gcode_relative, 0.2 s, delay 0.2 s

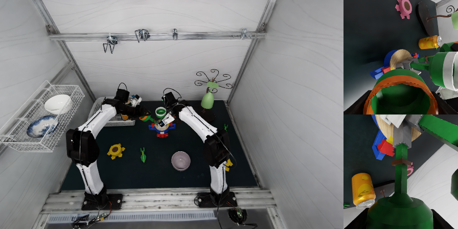R 444 -99 204, 60 -8 -80, 67 59 45, 74. L 440 100 202, 27 -67 -69, -23 -74 63, 75. Camera -135 -60 882, 65 -1 -76, -2 -100 0

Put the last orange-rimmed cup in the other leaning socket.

T1 G91 G1 X0.3 Y-0.4 Z0.5 A0.0 B-0.2 C-0.2 S88.6
T2 G91 G1 X0.0 Y0.0 Z0.0 A0.0 B0.0 C0.0 S34.2
